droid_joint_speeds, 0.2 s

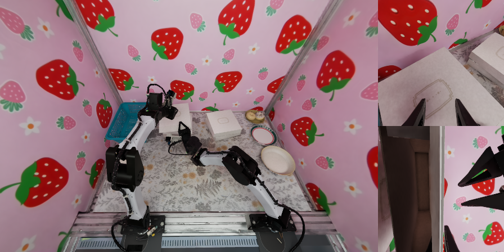R joints 50 141 92 62 30 -102, 479 133 176, 93 32 18, -20 4 98, 8. L joints -9 110 99 -23 18 13, 540 175 238, 73 -42 -55, -50 -87 0, 39. Camera -51 89 798, 64 -1 -77, -1 -100 0

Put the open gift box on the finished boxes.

[0.11, 0.26, -0.04, 0.41, 0.52, -0.10, 0.99, 0.00, 0.00, 0.00, 0.00, 0.00, 0.00, 0.60]
